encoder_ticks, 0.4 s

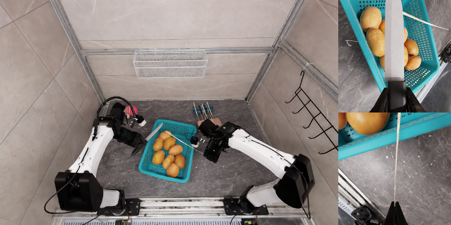R joints 38 83 67 -70 0 -22, 200 -143 149, 4 6 -100, 86 -51 1, 1. L joints -3 78 68 -71 35 24, 250 194 205, 11 -59 -80, -52 -72 46, 24. Camera -133 54 883, 65 1 -76, 0 -100 -1
2479,2989,2815,1251,2045,1802,1,2018,2934,2826,1243,2450,2316,24

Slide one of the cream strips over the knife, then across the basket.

2436,3129,2957,1261,2051,1658,0,2018,2934,2826,1243,2450,2316,0
